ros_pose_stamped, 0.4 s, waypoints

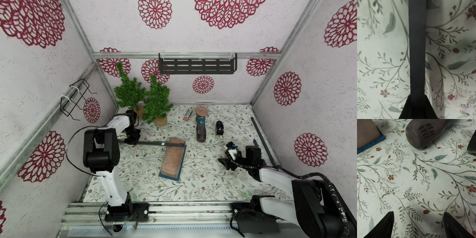R 267 -214 40, 55 55 -63, 64 -76 -10, 69. L 363 333 44, -1 4 -100, 98 -20 -2, 14. Camera -56 59 795, 63 0 -77, -1 -100 0
right_pose: {position: {x: 0.2671, y: -0.2144, z: 0.0398}, orientation: {x: -0.855, y: -0.290, z: -0.384, w: 0.191}}
right_gripper: {position: 0.0690}
left_pose: {position: {x: 0.3634, y: 0.3334, z: 0.0435}, orientation: {x: -0.774, y: -0.633, z: -0.009, w: 0.019}}
left_gripper: {position: 0.0140}

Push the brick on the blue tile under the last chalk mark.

right_pose: {position: {x: 0.2575, y: -0.1543, z: 0.0598}, orientation: {x: -0.795, y: -0.360, z: -0.426, w: 0.238}}
right_gripper: {position: 0.0697}
left_pose: {position: {x: 0.3734, y: 0.3374, z: 0.0515}, orientation: {x: -0.785, y: -0.619, z: 0.000, w: -0.004}}
left_gripper: {position: 0.0000}
